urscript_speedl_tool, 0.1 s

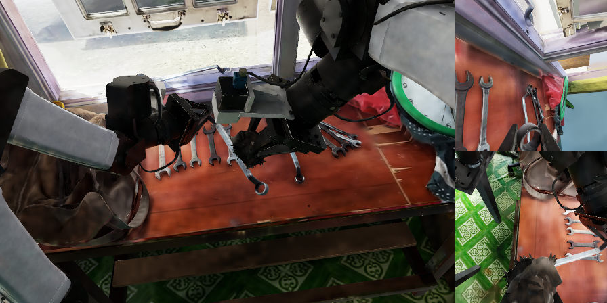R 17 338 308, -63 78 5, -16 -19 97, 23. L -74 445 505, 64 35 69, 44 -89 5, 23. Camera 558, -4 75 66, 100 6 0

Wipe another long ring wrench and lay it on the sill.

speedl(in_tool([0.022, 0.015, 0.023, 0.03, 0.02, -0.03]), a=5) # right
rq_move(255) # right
speedl(in_tool([0.007, 0.007, -0.027, -0.07, 0.05, -0.08]), a=5) # left
rq_move(255) # left
